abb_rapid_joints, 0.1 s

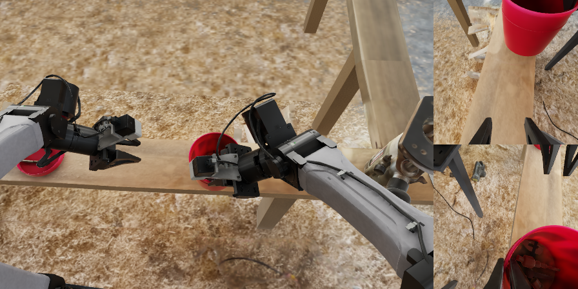R joints 37 104 76 -37 -37 -62, 270 25 128, -11 69 -72, 96 25 10, 7. L joints 4 96 60 -43 47 75, 326 211 108, 18 -71 -68, -97 -24 0, 37. Camera 61 -11 766, 42 6 -91, 12 -99 -1
T_ROB_R: MoveAbsJ [36.7,104.3,76.1,-37.0,-37.5,-62.3], vmax, fine, tool0;
T_ROB_R: g_MoveTo 7.3;
T_ROB_L: MoveAbsJ [3.6,95.5,60.5,-42.6,47.1,74.5], vmax, fine, tool0;
T_ROB_L: g_MoveTo 37.0;

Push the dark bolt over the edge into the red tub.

T_ROB_R: MoveAbsJ [34.5,110.8,81.9,-41.4,-39.7,-65.8], vmax, fine, tool0;
T_ROB_R: g_MoveTo 0.0;
T_ROB_L: MoveAbsJ [3.8,95.0,61.0,-44.9,47.2,74.9], vmax, fine, tool0;
T_ROB_L: g_MoveTo 38.0;
